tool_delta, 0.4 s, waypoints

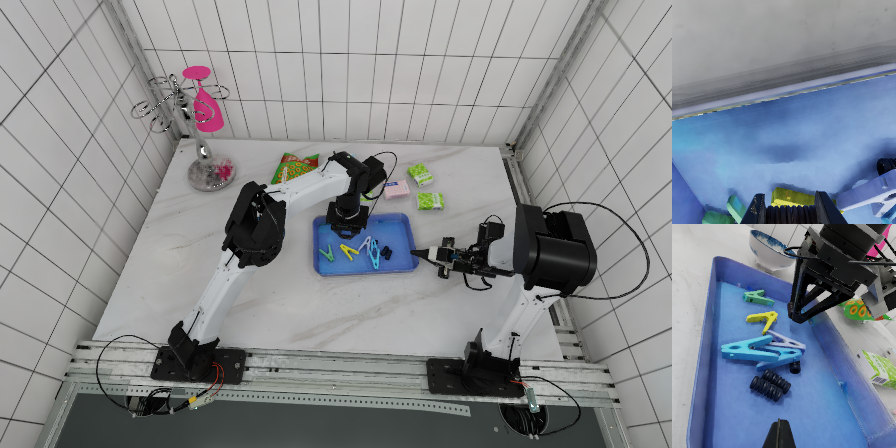R 199 782 452, -93 18 31, 19 -46 87, 0. L 24 793 521, -1 100 0, 99 1 -16, 29. Camera 833, -1 82 57, 100 1 0

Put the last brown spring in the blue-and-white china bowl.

R490495500501494502500 L497500495499499500497
